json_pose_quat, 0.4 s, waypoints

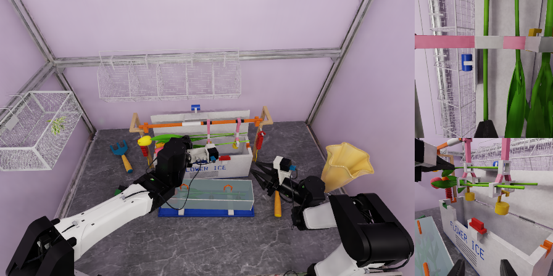R 344 -177 187, 62 78 9, 78 -62 0, 35. L 419 60 274, 96 -18 -20, -21 -1 -98, 2. Camera -62 11 809, 67 -3 -74, -5 -100 -1
{"right": {"position": [0.344, -0.177, 0.187], "rotation": [0.319, -0.606, -0.294, -0.666], "gripper": 0.035}, "left": {"position": [0.419, 0.060, 0.274], "rotation": [0.392, -0.509, 0.585, -0.495], "gripper": 0.002}}

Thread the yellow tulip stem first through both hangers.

{"right": {"rotation": [0.320, -0.606, -0.294, -0.666], "gripper": 0.036}, "left": {"position": [0.418, 0.053, 0.274], "rotation": [0.392, -0.509, 0.585, -0.496], "gripper": 0.000}}
